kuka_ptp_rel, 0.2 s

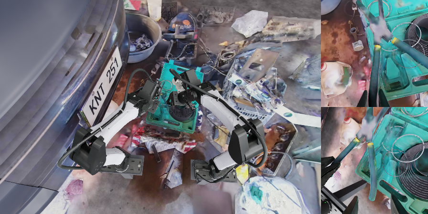R joints 30 87 70 -45 -18 18, 290 4 490, 23 51 -83, 36 -84 -42, 40. L joints -29 71 53 -40 -12 0, 291 114 471, 56 -7 -83, -36 -92 -17, 13. Camera -186 33 1276, 49 3 -87, 8 -100 1

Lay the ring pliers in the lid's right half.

R: PTP_REL {A1 -0.10, A2 -0.05, A3 -0.17, A4 0.13, A5 -0.12, A6 -0.07}
R: GRIP(39.7)
L: PTP_REL {A1 0.05, A2 0.00, A3 -0.15, A4 0.13, A5 0.00, A6 0.04}
L: GRIP(0.0)
